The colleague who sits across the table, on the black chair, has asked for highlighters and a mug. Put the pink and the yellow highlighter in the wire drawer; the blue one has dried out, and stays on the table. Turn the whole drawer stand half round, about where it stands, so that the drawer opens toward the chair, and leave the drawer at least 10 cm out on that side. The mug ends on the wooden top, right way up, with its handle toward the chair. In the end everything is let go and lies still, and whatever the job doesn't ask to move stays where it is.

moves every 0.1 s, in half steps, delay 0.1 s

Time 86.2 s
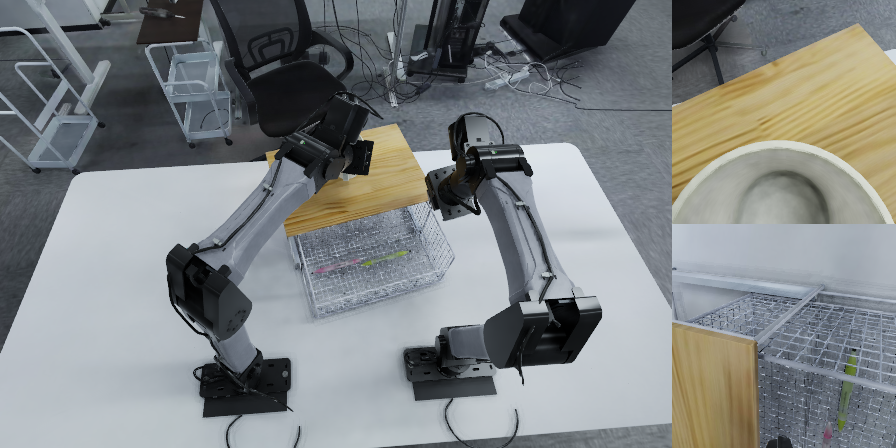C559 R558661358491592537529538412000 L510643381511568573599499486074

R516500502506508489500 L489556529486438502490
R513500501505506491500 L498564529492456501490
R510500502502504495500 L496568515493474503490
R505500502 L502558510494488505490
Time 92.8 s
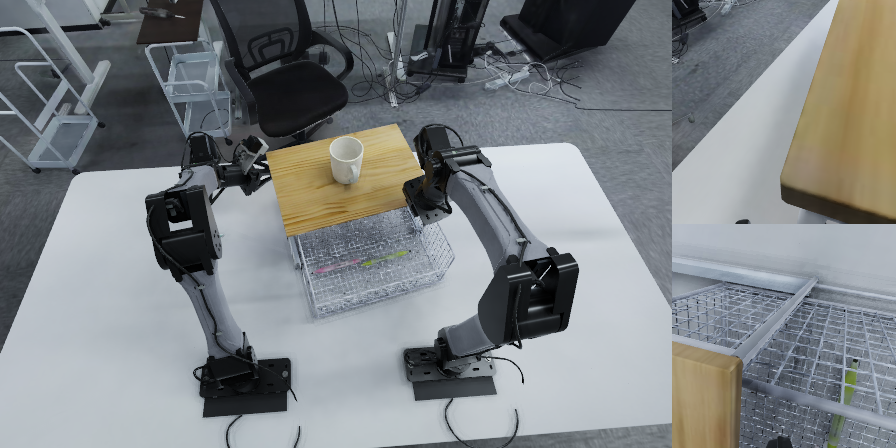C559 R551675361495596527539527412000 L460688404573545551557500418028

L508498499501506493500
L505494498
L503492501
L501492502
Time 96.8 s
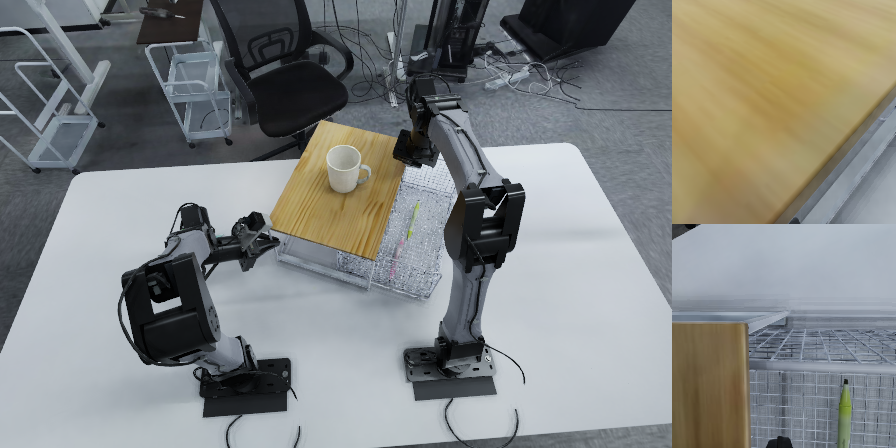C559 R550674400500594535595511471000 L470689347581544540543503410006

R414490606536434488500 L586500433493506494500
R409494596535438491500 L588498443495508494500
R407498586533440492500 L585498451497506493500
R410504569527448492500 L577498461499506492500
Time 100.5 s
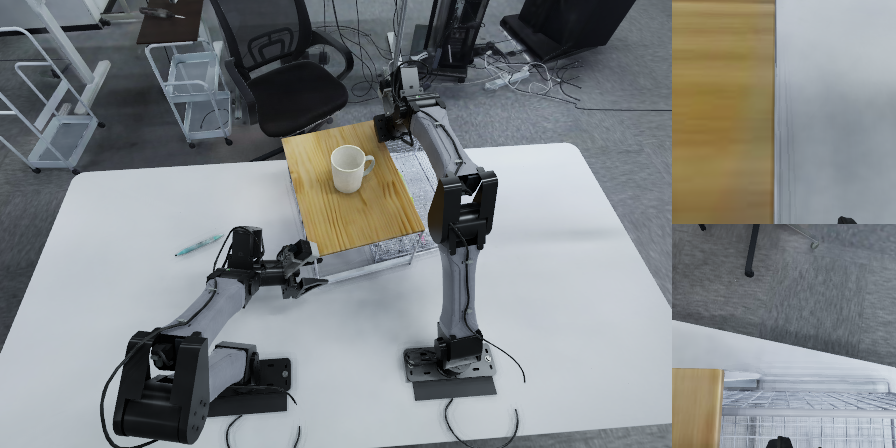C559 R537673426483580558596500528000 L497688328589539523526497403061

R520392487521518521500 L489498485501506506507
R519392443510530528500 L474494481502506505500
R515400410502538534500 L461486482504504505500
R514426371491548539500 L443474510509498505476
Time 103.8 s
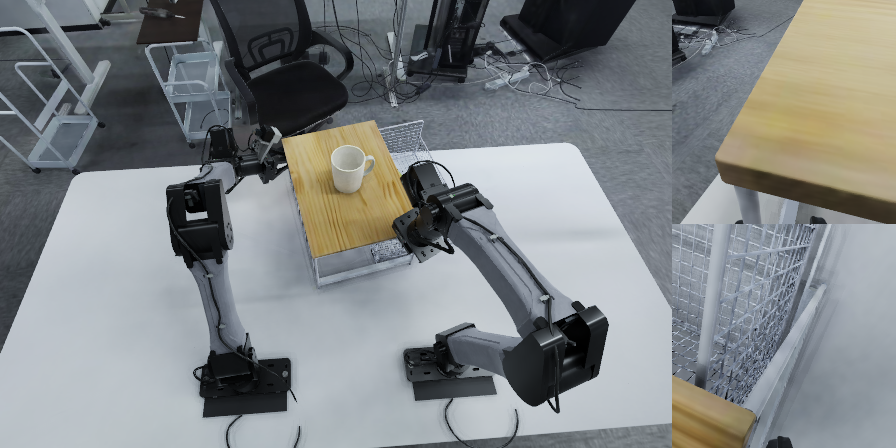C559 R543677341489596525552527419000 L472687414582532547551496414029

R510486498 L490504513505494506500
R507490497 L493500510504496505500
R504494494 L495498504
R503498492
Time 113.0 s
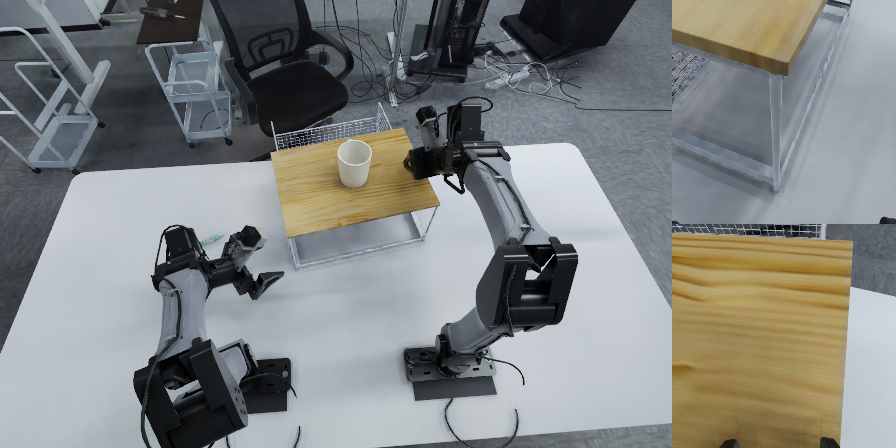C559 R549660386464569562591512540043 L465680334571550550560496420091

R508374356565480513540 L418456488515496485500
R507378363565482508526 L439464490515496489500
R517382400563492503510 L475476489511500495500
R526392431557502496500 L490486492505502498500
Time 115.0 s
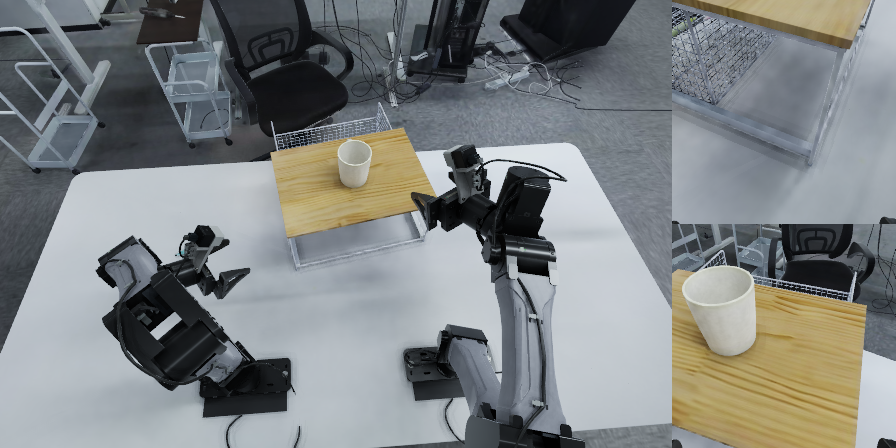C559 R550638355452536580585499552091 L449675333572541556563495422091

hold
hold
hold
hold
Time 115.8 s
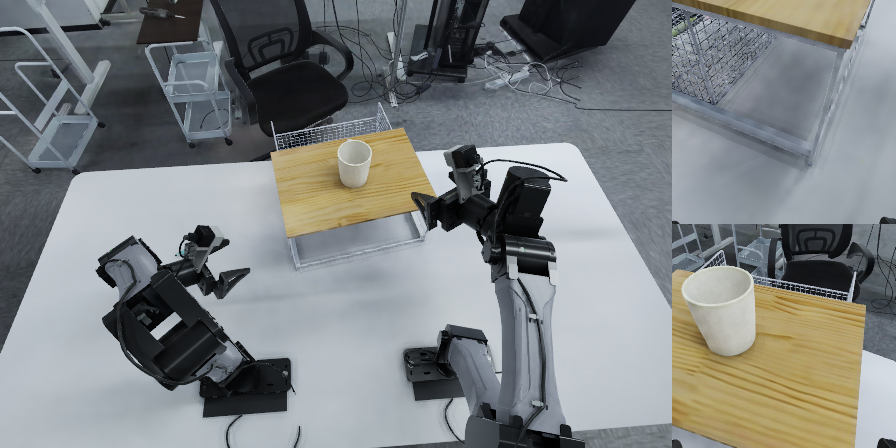C559 R551638355452536580586499552091 L449675333572541556563495422091

hold
hold
hold
hold
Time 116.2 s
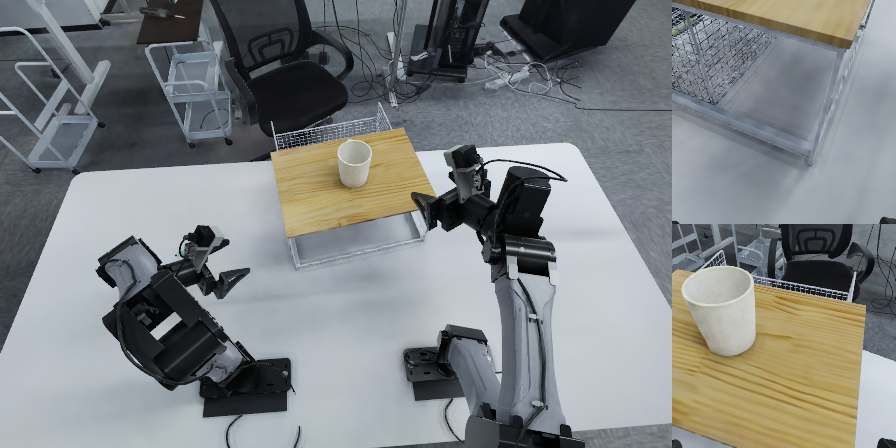C559 R551638355452536580586499552091 L449675333572541556563495422091

done
